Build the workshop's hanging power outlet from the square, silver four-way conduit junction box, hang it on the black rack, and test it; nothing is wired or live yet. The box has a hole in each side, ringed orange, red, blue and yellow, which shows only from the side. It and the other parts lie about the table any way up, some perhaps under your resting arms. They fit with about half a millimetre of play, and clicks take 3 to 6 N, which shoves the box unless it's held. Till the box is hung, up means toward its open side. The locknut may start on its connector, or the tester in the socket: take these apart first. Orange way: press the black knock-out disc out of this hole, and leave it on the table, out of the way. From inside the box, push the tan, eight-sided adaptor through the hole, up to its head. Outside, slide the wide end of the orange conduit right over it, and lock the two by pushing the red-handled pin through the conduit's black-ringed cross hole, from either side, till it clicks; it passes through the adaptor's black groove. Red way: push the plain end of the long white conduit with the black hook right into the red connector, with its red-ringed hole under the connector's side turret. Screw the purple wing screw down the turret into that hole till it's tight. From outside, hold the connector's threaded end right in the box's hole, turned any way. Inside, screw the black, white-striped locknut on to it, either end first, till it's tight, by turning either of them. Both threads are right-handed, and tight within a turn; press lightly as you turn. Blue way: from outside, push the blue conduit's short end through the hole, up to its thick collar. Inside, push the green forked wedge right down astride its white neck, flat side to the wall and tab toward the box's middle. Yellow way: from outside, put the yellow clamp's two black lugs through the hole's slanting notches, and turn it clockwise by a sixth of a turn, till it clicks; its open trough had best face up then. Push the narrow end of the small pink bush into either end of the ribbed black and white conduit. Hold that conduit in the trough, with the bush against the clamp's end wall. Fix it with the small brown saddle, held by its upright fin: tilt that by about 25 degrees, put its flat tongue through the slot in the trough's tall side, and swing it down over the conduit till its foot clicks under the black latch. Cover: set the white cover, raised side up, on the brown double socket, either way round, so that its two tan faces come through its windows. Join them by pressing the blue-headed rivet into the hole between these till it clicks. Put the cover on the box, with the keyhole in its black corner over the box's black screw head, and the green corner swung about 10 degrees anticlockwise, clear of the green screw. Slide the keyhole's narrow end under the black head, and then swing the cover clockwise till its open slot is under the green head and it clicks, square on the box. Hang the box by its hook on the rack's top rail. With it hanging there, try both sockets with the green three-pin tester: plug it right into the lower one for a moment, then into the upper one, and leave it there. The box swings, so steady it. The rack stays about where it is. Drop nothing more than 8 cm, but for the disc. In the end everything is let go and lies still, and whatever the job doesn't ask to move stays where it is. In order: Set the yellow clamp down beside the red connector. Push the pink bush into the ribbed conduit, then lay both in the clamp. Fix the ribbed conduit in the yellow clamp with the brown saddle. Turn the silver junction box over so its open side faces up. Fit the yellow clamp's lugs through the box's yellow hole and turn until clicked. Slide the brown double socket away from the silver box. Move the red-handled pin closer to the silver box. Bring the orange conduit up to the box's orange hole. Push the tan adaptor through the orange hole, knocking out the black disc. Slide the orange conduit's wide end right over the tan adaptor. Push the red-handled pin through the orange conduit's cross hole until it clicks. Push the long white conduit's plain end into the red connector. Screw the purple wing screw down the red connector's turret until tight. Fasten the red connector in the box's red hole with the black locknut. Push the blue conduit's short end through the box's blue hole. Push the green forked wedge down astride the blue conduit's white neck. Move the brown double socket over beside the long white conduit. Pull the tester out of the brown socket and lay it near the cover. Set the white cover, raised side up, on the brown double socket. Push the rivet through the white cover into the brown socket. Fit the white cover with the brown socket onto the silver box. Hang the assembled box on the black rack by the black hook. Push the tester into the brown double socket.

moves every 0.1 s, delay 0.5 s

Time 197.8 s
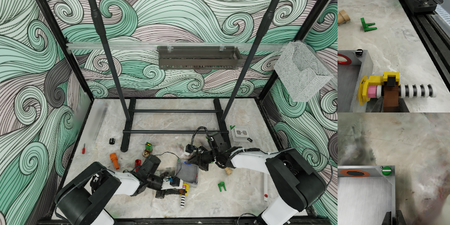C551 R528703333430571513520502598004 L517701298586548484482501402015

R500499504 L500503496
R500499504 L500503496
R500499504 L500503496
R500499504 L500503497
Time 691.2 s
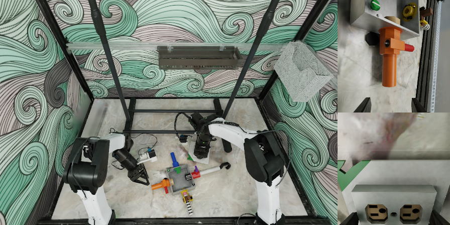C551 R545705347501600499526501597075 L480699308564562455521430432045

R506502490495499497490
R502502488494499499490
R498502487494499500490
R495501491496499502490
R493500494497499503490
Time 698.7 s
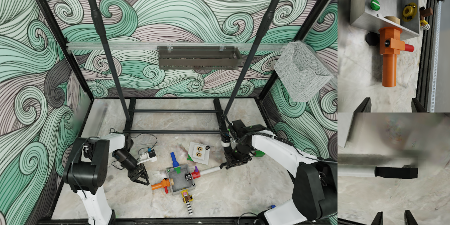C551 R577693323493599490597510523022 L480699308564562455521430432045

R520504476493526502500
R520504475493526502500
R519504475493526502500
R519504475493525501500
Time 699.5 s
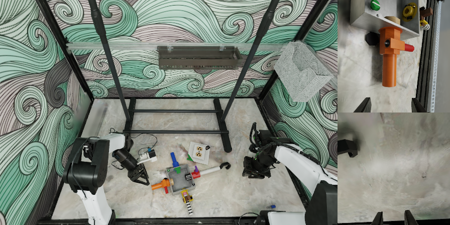C551 R592694312485598491594511468022 L480699308564562455521430432045

R517505475493524502500
R517505474493524502500
R518505475493524503500
R518505475493523503500
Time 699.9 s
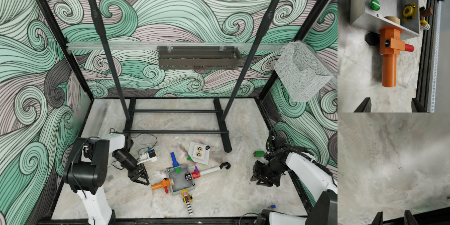C551 R600694306483598493582510444022 L480699308564562455521430432045

R518506475493523503500
R517506474493522502500
R515506476493521502500
R509505481494515502500
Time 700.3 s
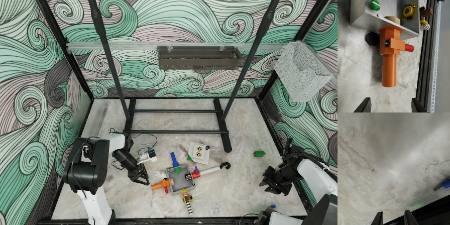C551 R608695300480598495563509423022 L480699308564562455521430432045

R507505484494512502500
R506505485494511503500
R506505485494511503500
R506506486494510503500
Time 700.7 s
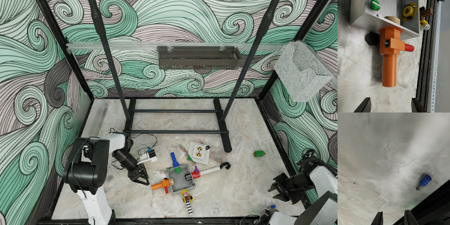C551 R616696294478597498540507409022 L480699308564562455521430432045

R503505488494507503500
R503505489495506503500
R504505490495507503500
R505506490495507502500
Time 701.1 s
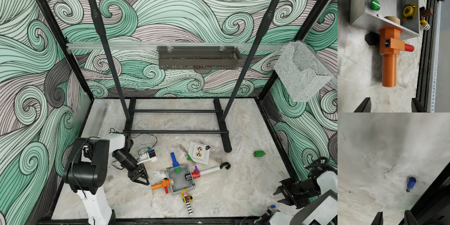C551 R620697290477597500526506404022 L480699308564562455521430432045

R504506491495506502500
R502505493496504502500
R499504494496502503500
R498504494496501503500
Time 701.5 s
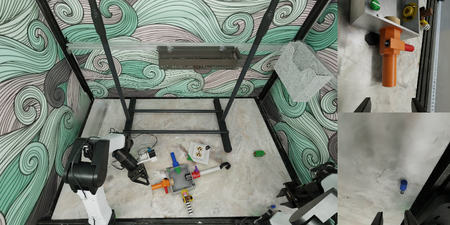C551 R622697288477597501518505402022 L480699308564562455521430432045

R498503495496501503500
R498503495496501503500
R498502496497501502500
R498501497
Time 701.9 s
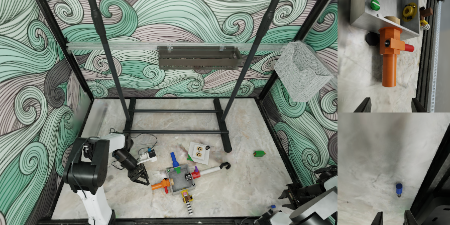C551 R624698287477597501512504401022 L480699308564562455521430432045

R498500498
R498500498
R498500498
R498500499
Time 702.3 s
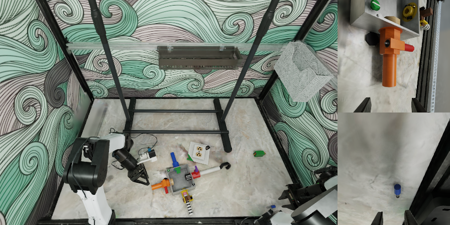C551 R623699286475597499512502401022 L480699308564562455521430432045

hold
hold
hold
R496509500500497500500
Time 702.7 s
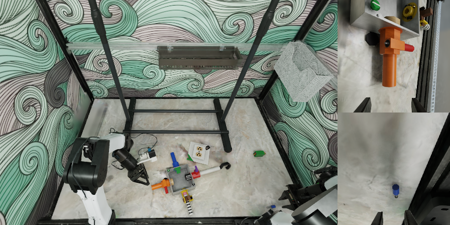C551 R623699286475597498511501401022 L480699308564562455521430432045

R495517500500496500500
R496516501500496500500
R500516503501496499500
R503514504502497498500
R502515504502497498500
R502513504501497498500
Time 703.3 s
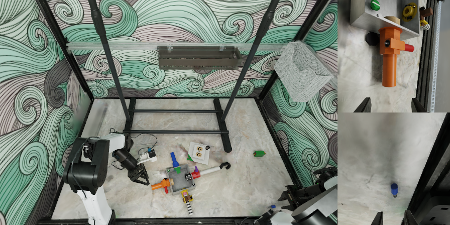C551 R622700285474596497511500401022 L480699308564562455521430432045

R503511505502497497500
R503511504502498497500
R503511503502498498500
R503511503
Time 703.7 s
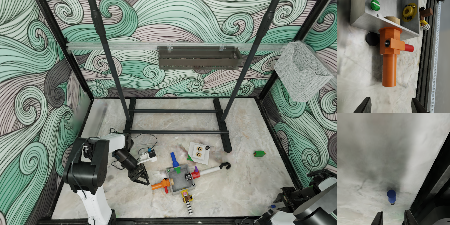C551 R620705284472596496512499401022 L480699308564562455521430432045

R503508504
R503505504
R504502504
R503501504
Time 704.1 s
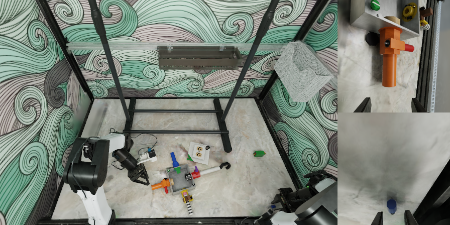C551 R619708284473596496514500401022 L480699308564562455521430432045

R502501503
R502501503
R502501502
R501500501500499500478
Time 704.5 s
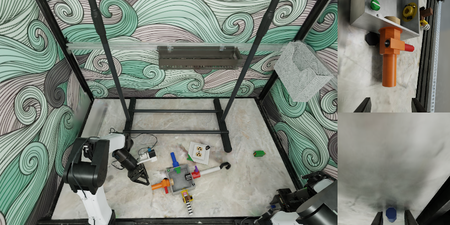C551 R619710284473596496514500401022 L480699308564562455521430432045

R501500501500499500478
R500499501500500500492
R501499501500500500492
R501499501500500500492
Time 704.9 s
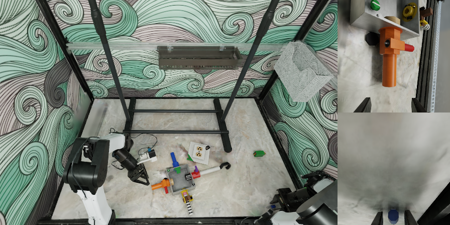C551 R620710285474597497514500401022 L480699308564562455521430432045

hold
hold
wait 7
R499488499
R499475499
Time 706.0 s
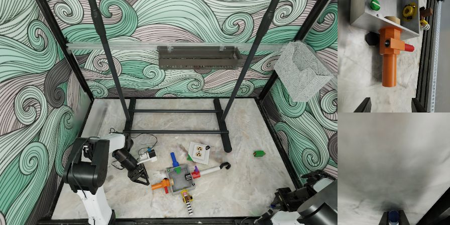C551 R620710285474597496515500401009 L480699308564562455521430432045

R496471502503498499492
R491472504505495499492
R482481507508490501492
R477488510510487502492
R476491516514484502492
R474494518516483501492
R472496518517482502492
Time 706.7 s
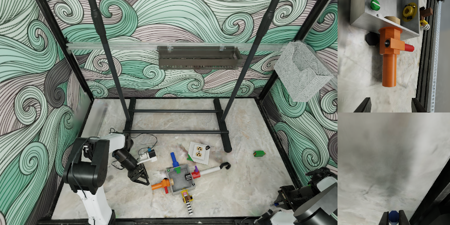C551 R621704286477597498516502401009 L480699308564562455521430432045

R472496519517482502492
R473496520518482502492
R474496521519482502492
R474497522519482501492
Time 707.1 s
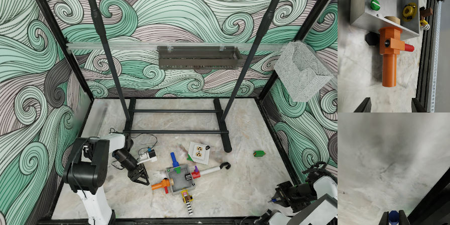C551 R616699290478597504530511405009 L480699308564562455521430432045

R476497523520482501492
R476497525520481501492
R477496525521482501492
R477496526521482500492
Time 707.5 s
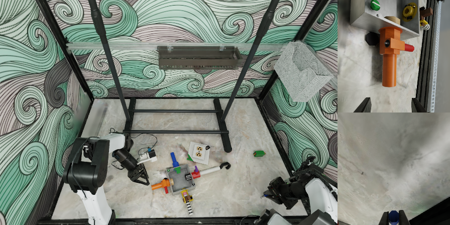C551 R608697294475596514548525416009 L480699308564562455521430432045

R477495526522482500492
R477495527522482500492
R478494528522482501492
R478494528523481501492
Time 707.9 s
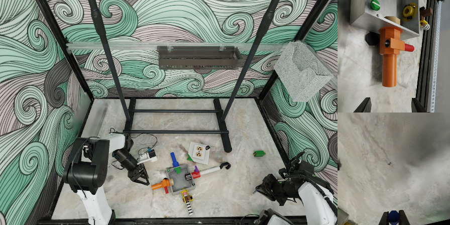C551 R600696300471593524563537432009 L480699308564562455521430432045

R478493529523481501492
R477493529524481500492
R477492530524481500492
R477492530525481500492
